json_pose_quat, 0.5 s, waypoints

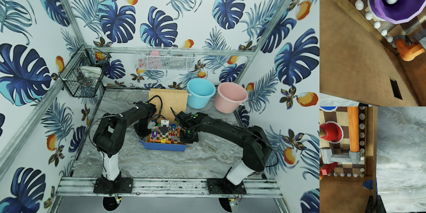R 225 -100 100, 5 -1 -100, -4 -100 0, 5. L 258 178 84, -18 14 -97, -76 -65 4, 14. Camera -135 84 854, 64 -2 -76, 0 -100 3
{"right": {"position": [0.225, -0.100, 0.100], "rotation": [0.003, 0.999, -0.020, 0.026], "gripper": 0.005}, "left": {"position": [0.258, 0.178, 0.084], "rotation": [0.028, -0.901, 0.418, 0.113], "gripper": 0.014}}

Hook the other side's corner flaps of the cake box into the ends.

{"right": {"rotation": [0.004, 0.999, -0.021, 0.026], "gripper": 0.000}, "left": {"position": [0.250, 0.172, 0.133], "rotation": [0.021, -0.936, 0.340, 0.093], "gripper": 0.019}}
